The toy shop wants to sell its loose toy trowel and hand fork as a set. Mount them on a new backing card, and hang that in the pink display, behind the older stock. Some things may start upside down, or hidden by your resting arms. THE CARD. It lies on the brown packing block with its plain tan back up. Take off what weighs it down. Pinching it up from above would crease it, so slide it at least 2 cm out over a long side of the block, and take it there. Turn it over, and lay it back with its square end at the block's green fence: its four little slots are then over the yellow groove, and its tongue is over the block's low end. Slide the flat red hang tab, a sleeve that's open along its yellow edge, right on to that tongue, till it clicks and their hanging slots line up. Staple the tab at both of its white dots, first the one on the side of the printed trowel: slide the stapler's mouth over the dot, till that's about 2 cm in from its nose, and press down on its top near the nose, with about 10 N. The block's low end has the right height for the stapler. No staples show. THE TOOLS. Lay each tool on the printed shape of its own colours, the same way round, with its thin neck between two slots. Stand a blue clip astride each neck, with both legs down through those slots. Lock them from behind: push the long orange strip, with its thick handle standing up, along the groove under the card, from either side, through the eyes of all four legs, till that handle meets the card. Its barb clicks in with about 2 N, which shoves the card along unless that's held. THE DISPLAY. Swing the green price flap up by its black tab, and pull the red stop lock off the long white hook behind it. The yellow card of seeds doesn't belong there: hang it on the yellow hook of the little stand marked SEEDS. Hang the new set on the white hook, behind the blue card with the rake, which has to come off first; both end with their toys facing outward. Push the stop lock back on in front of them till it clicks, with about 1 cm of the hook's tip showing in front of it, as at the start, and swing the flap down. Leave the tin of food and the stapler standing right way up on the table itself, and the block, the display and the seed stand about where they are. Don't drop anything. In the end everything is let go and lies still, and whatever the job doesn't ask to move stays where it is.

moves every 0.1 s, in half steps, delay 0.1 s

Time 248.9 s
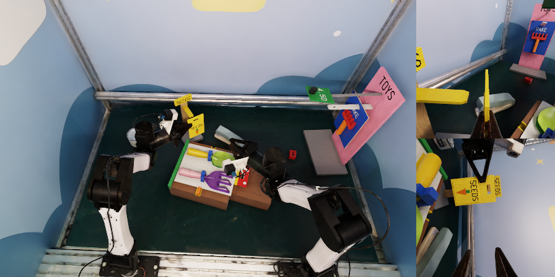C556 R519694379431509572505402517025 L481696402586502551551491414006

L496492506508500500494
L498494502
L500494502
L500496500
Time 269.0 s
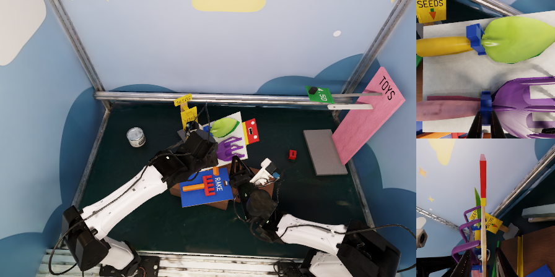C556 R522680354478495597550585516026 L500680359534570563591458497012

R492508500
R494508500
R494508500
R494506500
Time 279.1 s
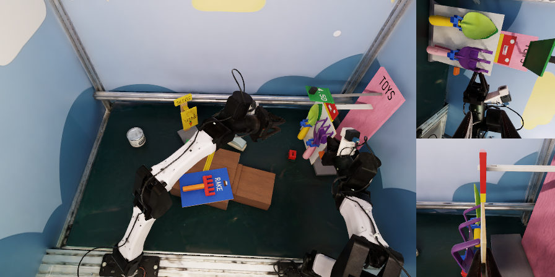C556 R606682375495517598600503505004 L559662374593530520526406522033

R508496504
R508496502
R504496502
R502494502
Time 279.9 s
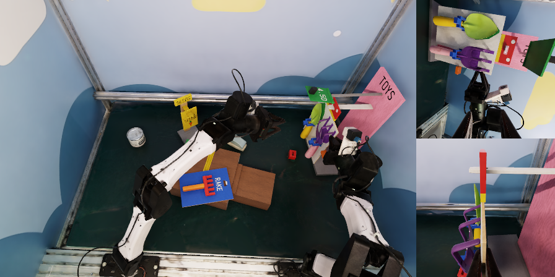C556 R608681375497516599600502502004 L559662374593530520526406522033

R494502500
R496502500
R496500500
R496502500
R496500500
R496502500
hold
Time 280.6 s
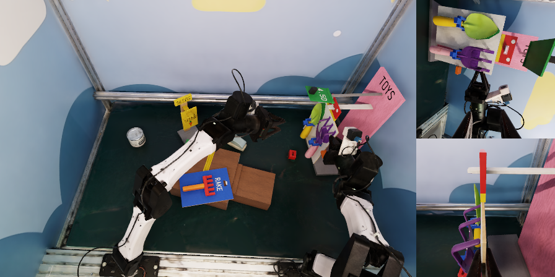C556 R608681375497516599600503502004 L559662374593530520526406522033

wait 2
R516500499498498500497
R534502500
R552504501
R560506501
R556508501
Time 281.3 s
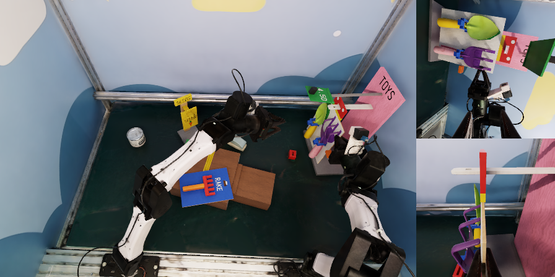C556 R614682375498517598600505501004 L559662374593530520526406522033

R552504501500494496497
R550502501502494496497
R552504501502494496497
R548504501502494494497
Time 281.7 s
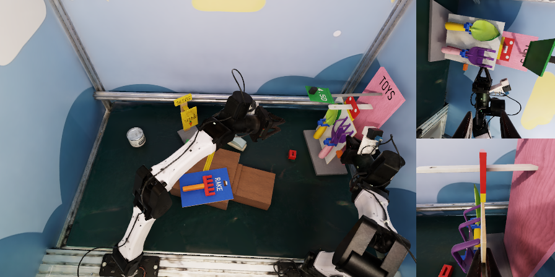C556 R624682376498518598600506501004 L559662374593530520526406522033

R544504502502494494497
R524504501502494494497
R508502500502494496497
R496502498500494496523
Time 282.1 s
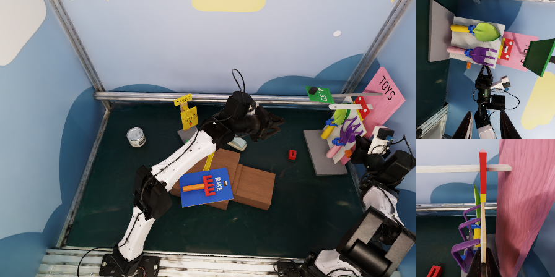C556 R632683376498517598600505501004 L559662374593530520526406522033

R496502498500494496523
R498504498500496496517
R498520494
R500528494492500502500
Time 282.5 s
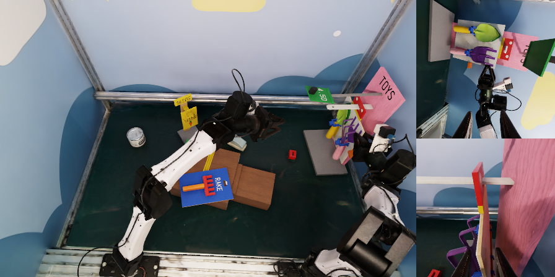C556 R631679376496514599600502504025 L559662374593530520526406522033

R500528494492500504500
R494532462490500507500
R488536431487500511500
R459532400485502523500
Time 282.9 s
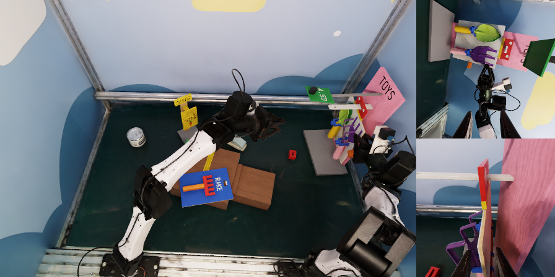C556 R632682374496516599600502504025 L559662374593530520526406522033

R426512390490500533500
R383520408487504557500
R360542427482512581500
R353562442477518589517
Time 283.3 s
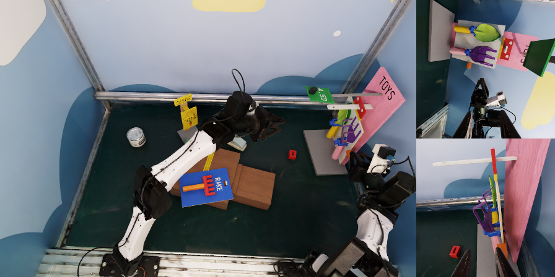C556 R620682357496518598599515501025 L559662374593530520526406522033

R357572445475522587517
R379564446480532577509
R395558447486538569500
R411554453491542563500
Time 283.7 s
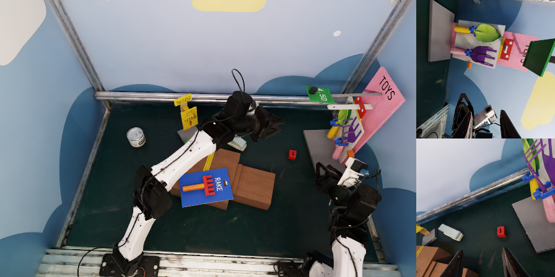C556 R592688349489520597588548500042 L559662374593530520526406522033

R428548456495546556500
R438536463499544556500
R444526467503544558500
R432514468508538568500
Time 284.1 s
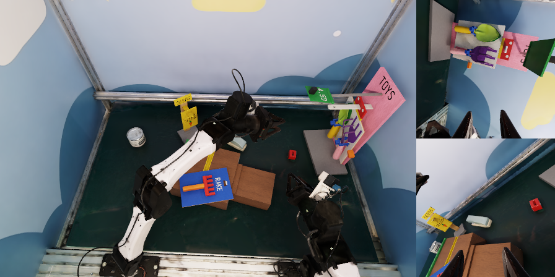C556 R568692341484518597572569499042 L559662374593530520526406522033

R414500466514530577500
R396494463513524589500
R384490460511520600500
R374494459507520598500
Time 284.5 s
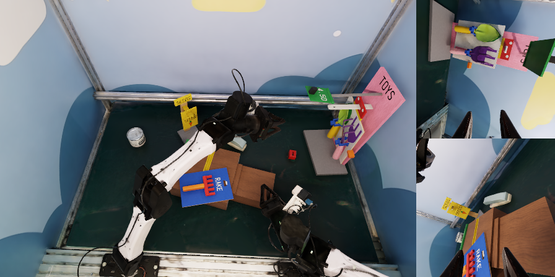C556 R543699333476515596551586499042 L559662374593530520526406522033

R368502459503520594500
R368514459500518584500
R364516457498516580500
R372530457497510566500
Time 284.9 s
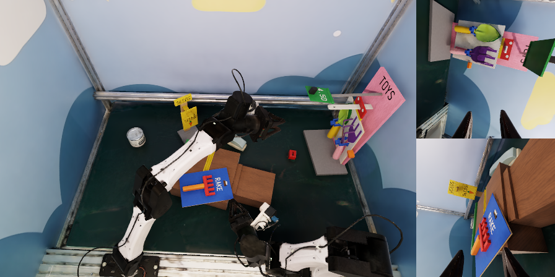C556 R516710325471512595528596496042 L559662374593530520526406522033

R380548458497506548500
R415538486498506534500
R443522513497508526500
R479502519499508518500
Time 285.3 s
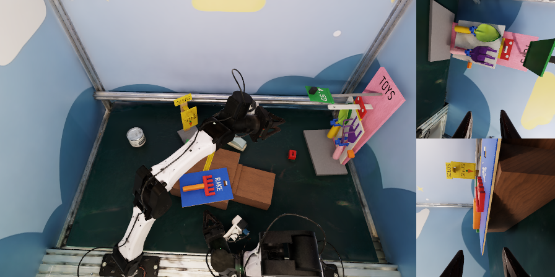C556 R495718319467508594508600494042 L559662374593530520526406522033

R497498514499508510500
R504506504
R506508500
R506510500
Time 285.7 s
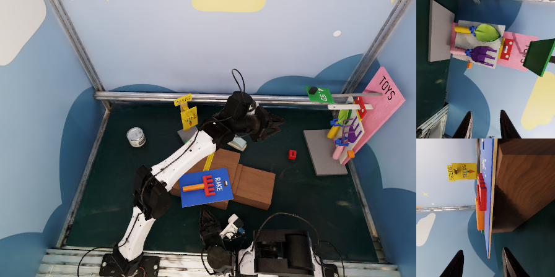C556 R493717321469506595501600494042 L559662374593530520526406522033

R506510500
R506508500
R504508500
R504508500
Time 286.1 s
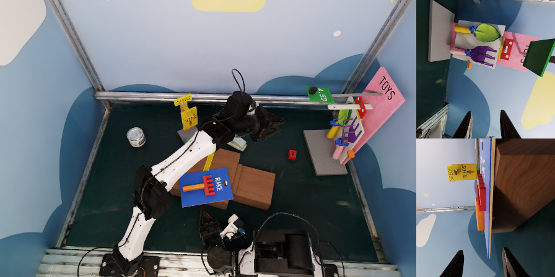C556 R493717321469506595500600493042 L559662374593530520526406522033

R504506502
R502504502
R502502500
hold
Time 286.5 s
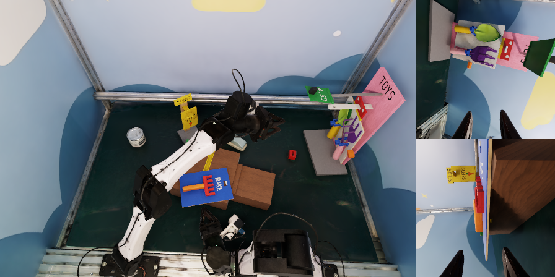C556 R494718322471507595501600493042 L559662374593530520526406522033

hold
hold
R495502514502498498500
R491502526
R484500539
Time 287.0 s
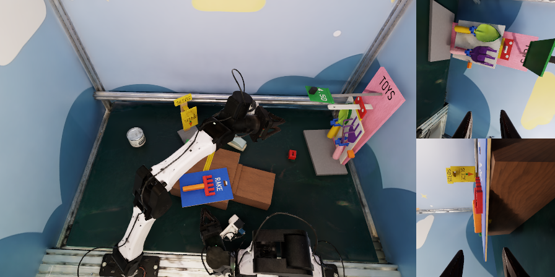C556 R494719322471507596502600493042 L559662374593530520526406522033

R480494543
R476492539502494504500
R476494535502492504500
R479494521502492502500
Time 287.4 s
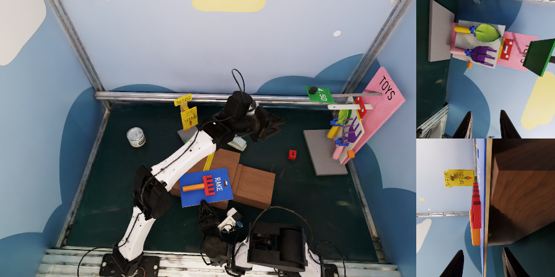C556 R493720329473507596503600493042 L559662374593530520526406522033

R484492509502492502500
R486490501502492502500
R488490499502494502500
R490490499502494502500
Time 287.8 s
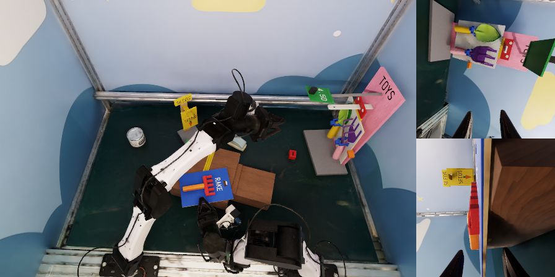C556 R492720331472507596503600493042 L559662374593530520526406522033

R490490501
R492490500
R494492500
R498494500
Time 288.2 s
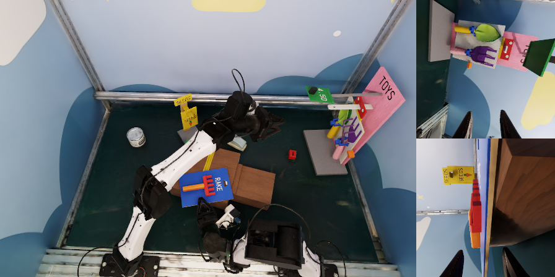C556 R491720331471507595503600494042 L559662374593530520526406522033

R500496502
hold
hold
hold
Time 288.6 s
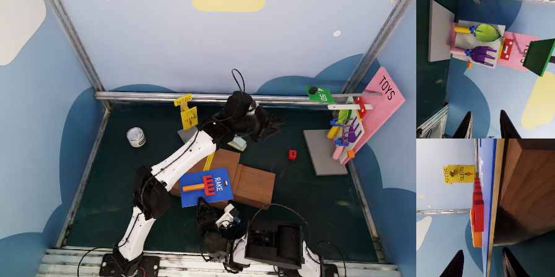C556 R490719331470506595502600494042 L559662374593530520526406522033

hold
hold
R500498500500500502460
R500498500500500502460
R500500500500500502480
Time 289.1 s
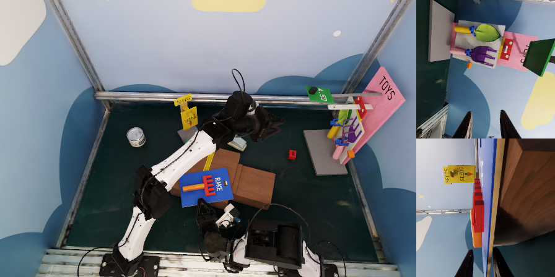C556 R490719331470506595502600494012 L559662374593530520526406522033

R500504498
R502504498
R502504498
R502478498498500492497
R504450498497500486497
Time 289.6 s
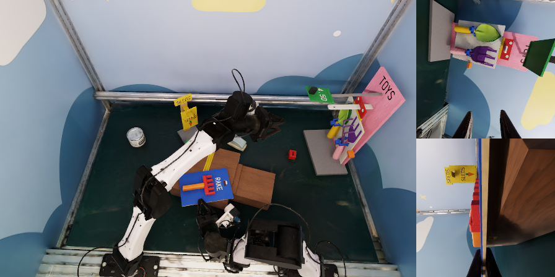C556 R490718331470506595501600495004 L559662374593530520526406522033

R541434512498498466497
R575426526501494452497
R617458546506490424497
R631494555507484402497
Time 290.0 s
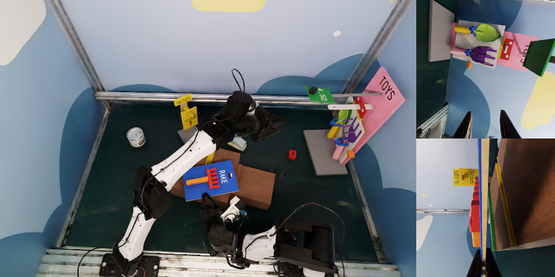C556 R498706334470508595512599495004 L559662374593530520526406522033

R633514557506480394497
R629512555505476396497
R625498554507474405497
R619490554509472411497
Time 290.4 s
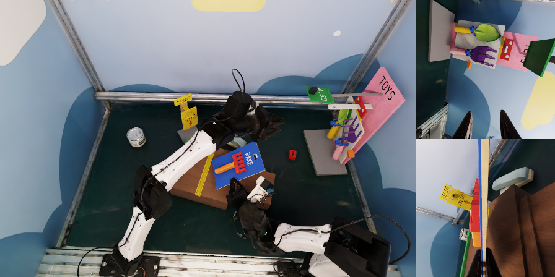C556 R524704347476518595554584498004 L559662374593530520526406522033

R613468560516474417497
R606450565520474421497
R610448568520476421497
R612446572520478421497
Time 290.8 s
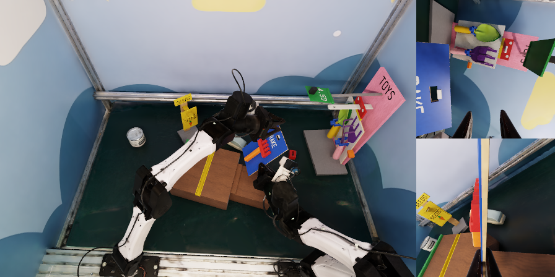C556 R549699359483522596582557502004 L559662374593530520526406522033

R618440576520482423497
R624440576520484425497
R622442574519490437497
R618438568519496449497
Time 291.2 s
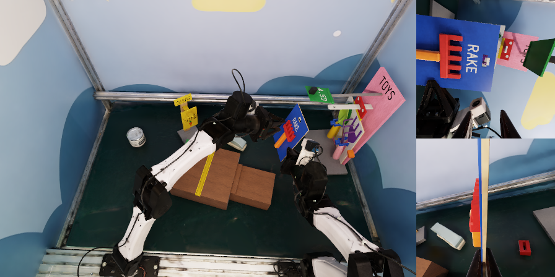C556 R576694372493523597597524502004 L559662374593530520526406522033

R589444549518494463497
R568450536519490473497
R551458521517490481497
R547462516517490487497
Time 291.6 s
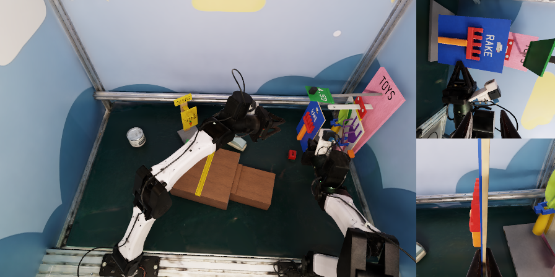C556 R594693379499523597600507500004 L559662374593530520526406522033

R525456513518492491497
R507450512520492493497
R493448512520492495497
R493450510518492495497
